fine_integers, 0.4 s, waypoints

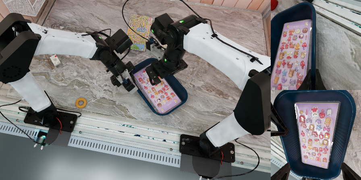R 204 -98 122, -4 12 -99, 70 -71 -11, 90. L 173 -2 61, -26 -66 -71, -66 66 -37, 8. Camera -145 -60 725, 42 8 -91, 18 -98 0
20405,-9775,12156,-27951,-11369,-133,9004,17262,-250,6121,7970,-23898,7941,752

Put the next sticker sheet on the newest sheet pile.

20816,-10425,8157,-27969,-11636,1199,7172,18299,-73,5454,8551,-24242,8017,0
